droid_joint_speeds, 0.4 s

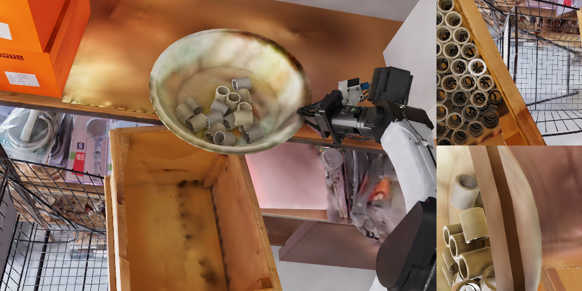R joints -15 110 95 -41 -40 35, 489 -327 88, 58 52 -63, -33 -55 -76, 14. L joints 12 78 97 -85 7 12, 275 347 190, 43 -3 -90, -4 -100 2, 92. Camera 5 15 720, 53 -19 -83, -10 -98 16

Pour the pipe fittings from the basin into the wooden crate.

[0.01, -0.01, -0.11, 0.14, 0.00, 0.12, 1.00, 0.00, 0.00, 0.00, 0.00, 0.00, 0.00, 0.00]
